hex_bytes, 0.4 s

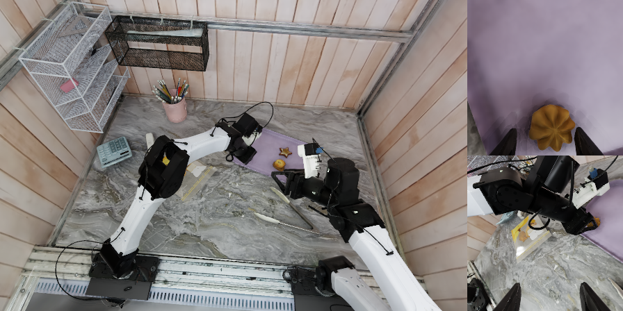R 151 622 353, -65 42 64, 75 52 42, 54. L 62 819 552, 28 91 31, 74 1 -68, 52. Camera 842, 2 83 56, 100 -2 0

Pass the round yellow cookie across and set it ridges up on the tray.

8118047FE8008147F66B974E7FF4C37F57FD7FC708
